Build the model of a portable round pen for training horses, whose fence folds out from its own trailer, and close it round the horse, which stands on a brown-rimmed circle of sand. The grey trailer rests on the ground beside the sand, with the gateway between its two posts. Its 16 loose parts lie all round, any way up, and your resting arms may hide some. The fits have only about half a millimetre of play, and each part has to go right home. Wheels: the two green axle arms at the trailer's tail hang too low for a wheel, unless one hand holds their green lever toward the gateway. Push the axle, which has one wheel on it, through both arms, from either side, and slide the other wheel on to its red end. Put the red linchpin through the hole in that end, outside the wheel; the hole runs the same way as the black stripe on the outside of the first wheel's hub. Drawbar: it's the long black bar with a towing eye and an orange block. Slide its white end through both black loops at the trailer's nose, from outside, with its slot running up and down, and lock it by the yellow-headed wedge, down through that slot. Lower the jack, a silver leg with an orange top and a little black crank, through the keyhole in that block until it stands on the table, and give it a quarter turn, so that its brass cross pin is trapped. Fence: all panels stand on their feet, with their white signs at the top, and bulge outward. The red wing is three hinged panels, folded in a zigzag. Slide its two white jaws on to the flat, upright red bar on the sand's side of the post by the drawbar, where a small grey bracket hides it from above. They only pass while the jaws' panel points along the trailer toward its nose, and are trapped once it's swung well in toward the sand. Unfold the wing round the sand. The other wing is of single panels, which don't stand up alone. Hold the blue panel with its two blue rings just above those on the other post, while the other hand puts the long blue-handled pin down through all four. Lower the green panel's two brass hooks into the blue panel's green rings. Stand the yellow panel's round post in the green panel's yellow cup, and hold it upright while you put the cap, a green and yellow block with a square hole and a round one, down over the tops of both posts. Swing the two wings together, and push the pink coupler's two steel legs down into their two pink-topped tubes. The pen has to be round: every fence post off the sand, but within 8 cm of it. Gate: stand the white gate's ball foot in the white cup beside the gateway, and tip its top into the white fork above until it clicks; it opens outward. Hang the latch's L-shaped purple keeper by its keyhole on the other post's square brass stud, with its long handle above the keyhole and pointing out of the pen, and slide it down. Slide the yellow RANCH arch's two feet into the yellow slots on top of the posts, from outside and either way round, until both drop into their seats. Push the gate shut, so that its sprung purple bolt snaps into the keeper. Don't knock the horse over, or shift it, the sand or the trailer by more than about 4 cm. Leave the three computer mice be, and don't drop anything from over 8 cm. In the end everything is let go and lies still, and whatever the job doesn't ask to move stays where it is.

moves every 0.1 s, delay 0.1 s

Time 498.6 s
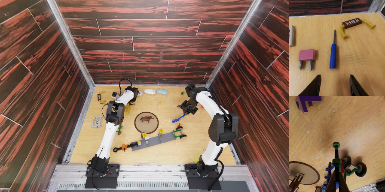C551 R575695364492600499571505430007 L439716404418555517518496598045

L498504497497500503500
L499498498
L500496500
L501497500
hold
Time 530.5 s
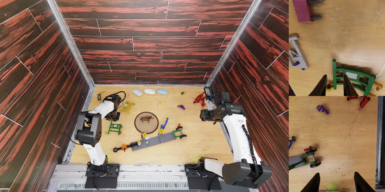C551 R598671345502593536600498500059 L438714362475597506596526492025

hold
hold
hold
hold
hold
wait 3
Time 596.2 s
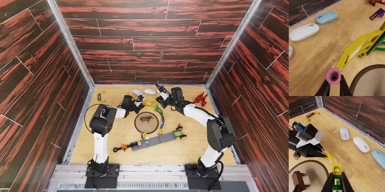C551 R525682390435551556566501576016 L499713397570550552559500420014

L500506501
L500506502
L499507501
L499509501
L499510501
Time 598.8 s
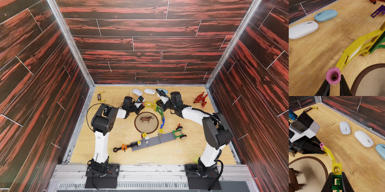C551 R526693389435551557566501575016 L500716397570549552559500419014

R498500502502499503490
R499502501501499503490
R499503501
R499504500500499502490
R499503500
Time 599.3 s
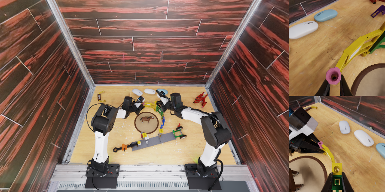C551 R526696389435551557567501575016 L500716397570549552559500419014

hold
R499498501
R499497502501499503490
R499496502501499503490
R498496502501499503490
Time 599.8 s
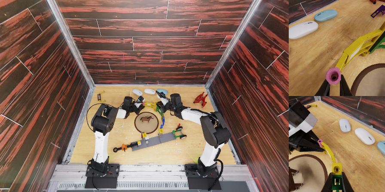C551 R527697389435551557567502574016 L500716397570549552559500419014

R498495502501499503490
R498496501
R499497501
R499498500
hold
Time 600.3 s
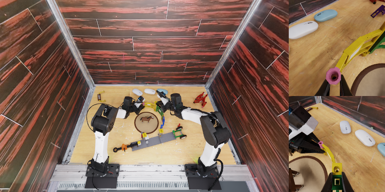C551 R526696389434549557566503575016 L500716397570549552559500419014

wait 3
R500502500
R500504500500499499490
R500504500500498499490
R500504500501497499490
hold
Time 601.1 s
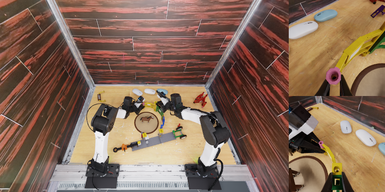C551 R526697389433549556566504575016 L500716397570549552559500419014

R501501501
R500500500
R500501500
R500502500
R500502501
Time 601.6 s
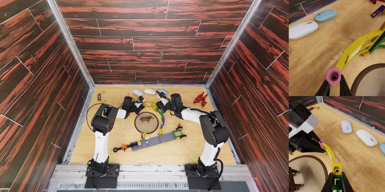C551 R526697389432549555565504576016 L500716397570549552559500419014

R501503500
R501503500
R501504500500499499490
R501504500
R501506500
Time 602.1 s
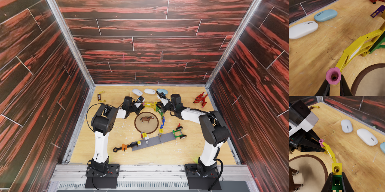C551 R526698389432549555565504576016 L500716397570549552559500419014

R501507499
R501509499
R501510499
R500510499
R501509499
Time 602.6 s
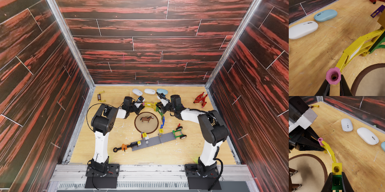C551 R526701389432549555564504576016 L500716397570549552559501419014

R501507499
R501507499
R501507499
R501506499
R501507499
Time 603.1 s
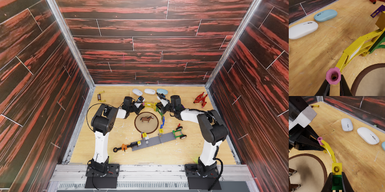C551 R526701389432548555564503576016 L500716397570549552559501419014

R501506499
R501506499
R501506499
R501506499
R501506499
R500500500500500500490
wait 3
R501500499
hold
R501501498
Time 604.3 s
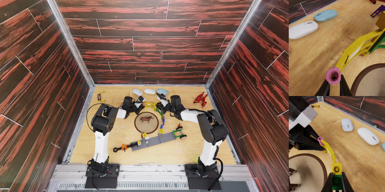C551 R526701389432548555564503577016 L500716397570549552559500419014

R501503498
R501503498
R502504498
R502505498
R502506498
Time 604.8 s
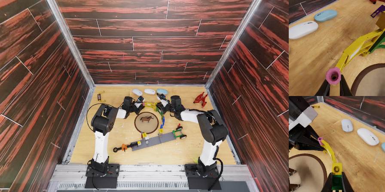C551 R526701389431547555564502577016 L500716397570549552559500419014

R502506497
R502507497
R502507497
R502507497
R502507497
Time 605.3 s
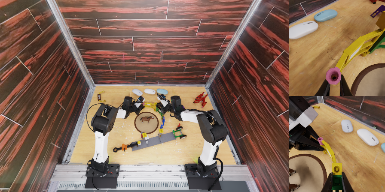C551 R526701389431546556564502577016 L500716397570549552559500419014

R502507497
R502506497
R502506498
R502506498
R501506498
R501506498
R501505497497500498490
R500505496496499497490
R500505496496500496490
R500505496495500495490
R500505496494500495490
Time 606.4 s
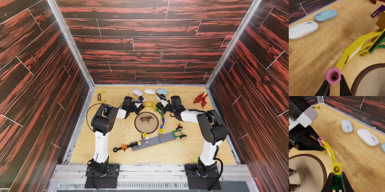C551 R526701389431547556564502577016 L500716397570549552559500419014

R500500500500500500490
hold
hold
hold
hold
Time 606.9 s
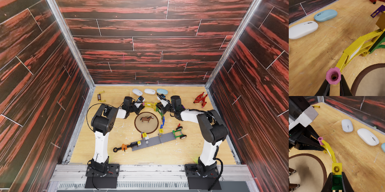C551 R526701389431547555563502577016 L500716397570549552559500419014

hold
R499500500499500499518
R499500500499500499518
R499500500499500499514
R498488504503500501500
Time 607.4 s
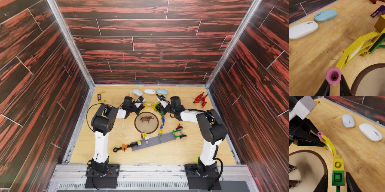C551 R527706388432551553564505577033 L500716397570549552559500419014

R496480507507500502500
R496479508507500503500
R497480508507500503500
R497480508506500502500
R497482506506500502500
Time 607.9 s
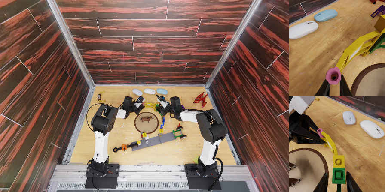C551 R527706388432552552564505577033 L500716397570549552559500419014

R498484505505500502500
R499488504504500501500
R499494502
hold
hold
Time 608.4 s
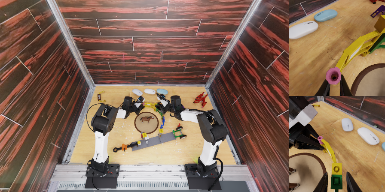C551 R526702389432548555564502577033 L500716397570549552559500419014

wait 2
L500500500500500499518
L500500500500500499518
L500500500500500499515
L503491505504501498500
L504483508506501498500
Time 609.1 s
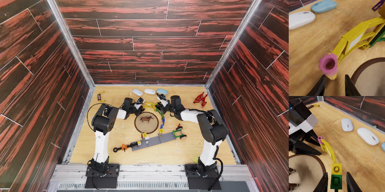C551 R526702389432548555564502577033 L499721395569554549560497420030

L504483508507501498500
L504483508507501498500
L504484508506501498500
L503486507505501498500
L503488505504501498500
L502490503503501499500
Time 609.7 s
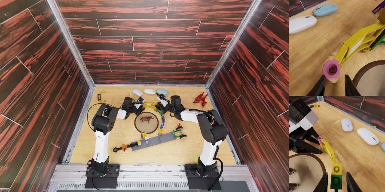C551 R526702389432548555564502577033 L499719396569551551560499420030

L502493501
L501494500
L501495500
L501496500
L501497499
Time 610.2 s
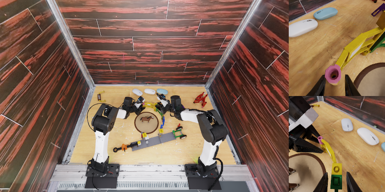C551 R526702389432548555564502577033 L500718397570550551559500420030

L500498500
hold
hold
L500502499
L500502499
L500502499
L499502499
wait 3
R506499494498500500500 L495498496
R512497489497500499500 L489495493
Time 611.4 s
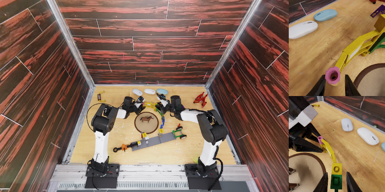C551 R526702389432548555564502577033 L500717397570549551559500419030

R518489485494501499500 L484491487
R523483484492503499500 L478491483
R528482497488510499505 L477494484
R531486508483516499505 L480496486
R540497527478527499500 L487502489
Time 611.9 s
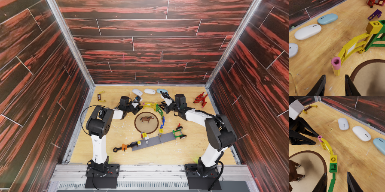C551 R533694387436552556568505573036 L494710394570548553559502419030

R550504540475535499500 L492507491497500500500
R559514544474541499500 L496510492497500500500
R565528542471543499500 L496511493497500501500
R571536534470545499500 L496510494497499501500
R574534528472546499500 L496509495
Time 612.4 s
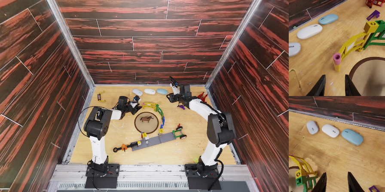C551 R552690404462565565592518536037 L493709393571548552559502419030

R577528521475547498500 L497508495
R579524516477547497500 L497504498
R581523509478547497500 L498502500
R583524503479548496500
R584523494481548495500
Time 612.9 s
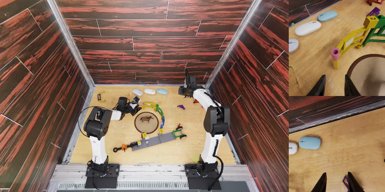C551 R581692416498580560596519477037 L492711391570549552559500419030

R583522488482547494500
R579520485484544493500
R576518485486542492500
R562525492489533493500
R550532499491525494500
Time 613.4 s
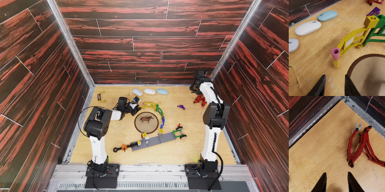C551 R611693417530586541571509430037 L492711391570549552559500419030

R532538506493515496500
R519540512494509497500
R510531507495505498500
R507522502496503499500
R505515496496503499500
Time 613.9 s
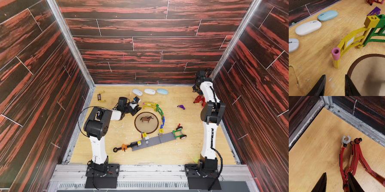C551 R620701422538586534560505420037 L492711391570549552559500420030

R505512496497503499500
R505512496497503498500
R506512496497503498500
R505512496497502499500
R504512496496501499500
